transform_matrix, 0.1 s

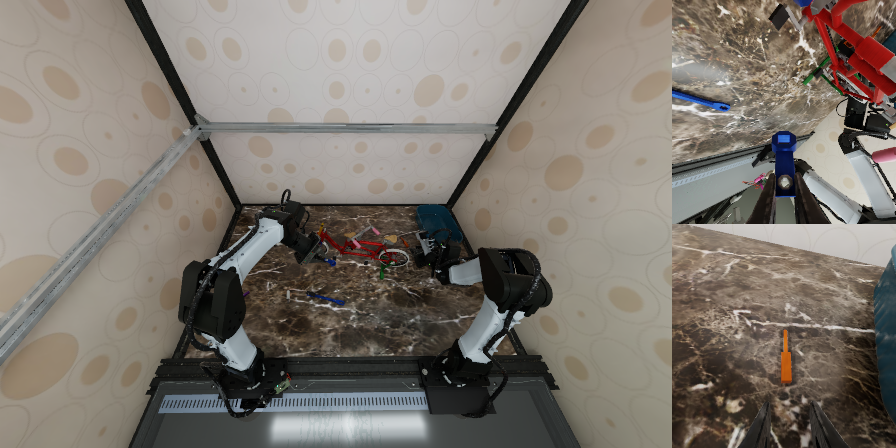R 441 -297 35, 81 28 -51, 37 -93 6, 29. L 308 91 180, -7 -68 -73, 56 -63 54, 14. Camera -55 63 793, 65 -1 -76, -1 -100 1
right matrix: 0.458 0.365 0.810 0.441 0.240 -0.929 0.283 -0.297 0.856 0.065 -0.513 0.035; gripper: 0.029
left matrix: 0.823 0.564 -0.068 0.308 0.374 -0.629 -0.682 0.091 -0.427 0.536 -0.728 0.180; gripper: 0.014

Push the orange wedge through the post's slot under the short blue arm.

right matrix: 0.460 0.365 0.809 0.445 0.240 -0.929 0.282 -0.296 0.855 0.064 -0.515 0.032
left matrix: 0.823 0.565 -0.069 0.308 0.374 -0.629 -0.682 0.091 -0.428 0.535 -0.728 0.180; gripper: 0.000
